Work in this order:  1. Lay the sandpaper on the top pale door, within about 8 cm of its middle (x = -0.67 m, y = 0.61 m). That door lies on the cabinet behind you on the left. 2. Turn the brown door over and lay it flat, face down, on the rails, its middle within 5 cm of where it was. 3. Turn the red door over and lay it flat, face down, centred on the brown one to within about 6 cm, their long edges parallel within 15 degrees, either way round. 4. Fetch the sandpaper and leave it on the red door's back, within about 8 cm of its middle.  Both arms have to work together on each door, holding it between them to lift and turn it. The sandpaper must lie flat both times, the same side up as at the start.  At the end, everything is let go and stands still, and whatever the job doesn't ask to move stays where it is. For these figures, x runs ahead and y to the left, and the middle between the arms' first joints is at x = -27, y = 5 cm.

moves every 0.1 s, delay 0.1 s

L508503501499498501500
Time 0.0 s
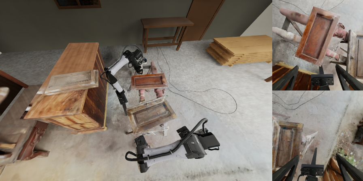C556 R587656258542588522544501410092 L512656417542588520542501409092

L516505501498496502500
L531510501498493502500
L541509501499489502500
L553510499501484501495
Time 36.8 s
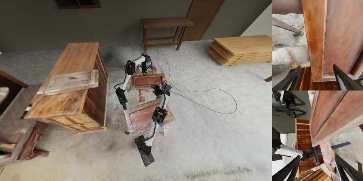C556 R549703391436541565537590479085 L529706458507600495504494400079

R492512503 L499507502
R495509502 L499504502
R498505500
R501502500
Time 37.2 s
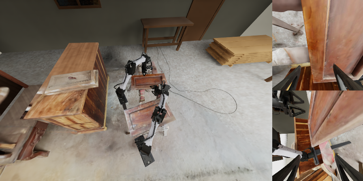C556 R547706392436542564536590477085 L529708458505600494504494400079

hold
hold
hold
L500514499
L500528499
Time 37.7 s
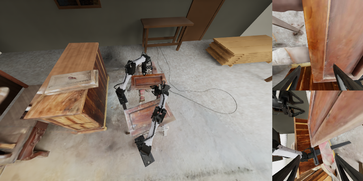C556 R547706392436542564537590477085 L529708459505600495504494400079

L497537496
L495534493
L496524494
L497518494
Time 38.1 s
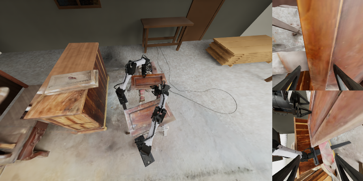C556 R547706392436542564537590477085 L529718459505600494504494400079

L497511495499500501460
L497509495499500501460
L497509500501500502460
L497509501502500502460
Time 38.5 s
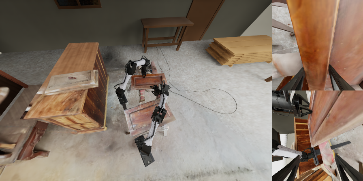C556 R547706392436542564537590477085 L529719457506599491504491401056

L497509501502500502460
L497509501502500502460
L496504501
L497500501
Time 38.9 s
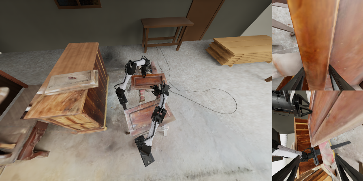C556 R547706392436542564537590477085 L529719457507599491505491401056

L494499501502499502490
L492498500502497502490
L487498499501493502490
L483499498501490502490
L477499497501486503490
L474499495500484504490
L472499493499482504490
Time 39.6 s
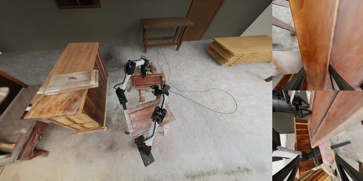C556 R547706392436542564537590477085 L527719457509599493510492401055

L470499492499480504490
L470499490498479504490
L470499489498479505490
L471498488498478504490
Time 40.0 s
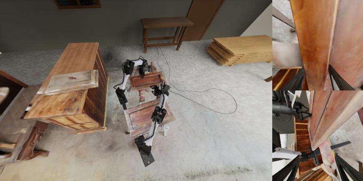C556 R547706392436542564537590477085 L522719456510599495522492403055

L471498487498478504490
L471498486497477504490
L472498485497478504490
L472498484497478503490
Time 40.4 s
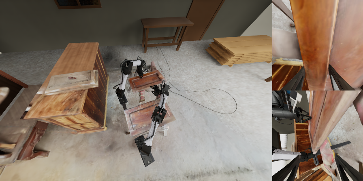C556 R547706392436542564537590477085 L516719454510599496538492408055

L472497483497478503490
L473497481497478503490
L476497479497479502490
L479496478497479502490
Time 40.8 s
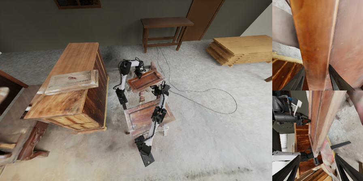C556 R547706392436542564537590477085 L510720451509600497550493414055

L480496477496479502490
L481496477496479501490
L482496477497478501490
L485496478497480500490
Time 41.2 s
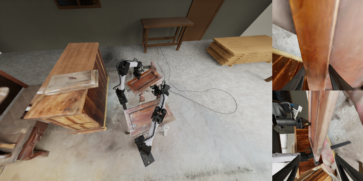C556 R547706392436542564537590477085 L505720447508600497562493422055

L488495479497481500490
L491495482497484499490
L493495484498487499490
L495499486498490499490
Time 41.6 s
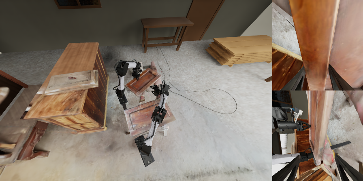C556 R547706392436542564537590477085 L501720444507600497572493431055

L497502488498492499490
L498502488497493499526
L498502488497494499526
L499502488497495499521
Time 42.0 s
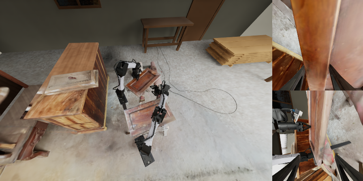C556 R547706392436542564537590477085 L500720443507600498575494435068

L501502487497498498500
L502502487497499498500
L502502488497500498500
L501493488496501499500
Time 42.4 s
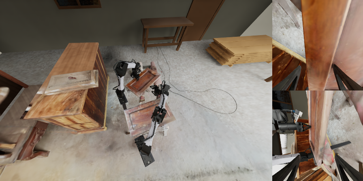C556 R547706392436542564537590477085 L499720443507600499579494439079

L501483490496502499500
L502468494498502498500
L506453504503502496500
L509458511506502495500
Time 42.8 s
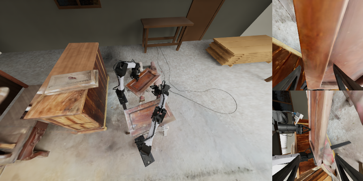C556 R547706392436542564537590477085 L497718438504599490579491439079

L509469512507502494500
L507482508505502496500
L505485506504502497500
L505485506505502497500
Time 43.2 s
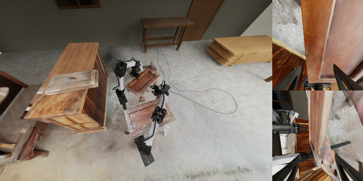C556 R547706392436542564537590477085 L498712439506600492579491439079

L505485507505502497500
L505487506504502497500
L503490504503502498500
L501495502
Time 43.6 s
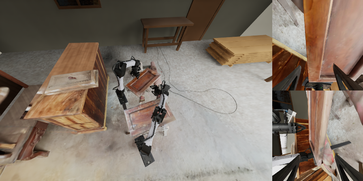C556 R547706392436542564537590477085 L499709441508600496578491438079

L501499500
hold
hold
L502501504500498497500
